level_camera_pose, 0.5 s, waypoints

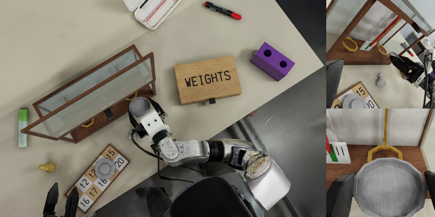R -66 879 162, -52 32 79, 83 -1 56, 61. L -240 781 -60, 16 9 98, 75 -66 -7, 79. Camera 952, 0 98 18, 100 0 0
R484720290448532579583499556061 L440695235516509598575434493079

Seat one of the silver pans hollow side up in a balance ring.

R477722300447531579583499556054 L440695235516509598575434494079
